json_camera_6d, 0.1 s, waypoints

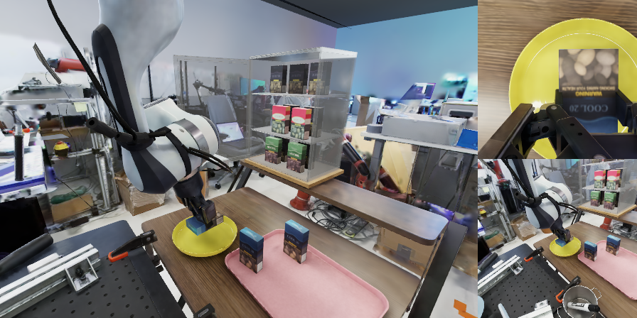R -100 172 640, 22 83 51, 68 24 -69, 52. Camera 427, 0 -95 -32
{"arm": {"position": [-0.100, 0.172, 0.640], "rotation": [0.695, -0.501, 0.515, 0.683, 0.238, -0.691], "gripper": 0.052}}

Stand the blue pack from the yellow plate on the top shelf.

{"arm": {"position": [-0.107, 0.160, 0.629], "rotation": [0.690, -0.496, 0.528, 0.690, 0.231, -0.685], "gripper": 0.052}}
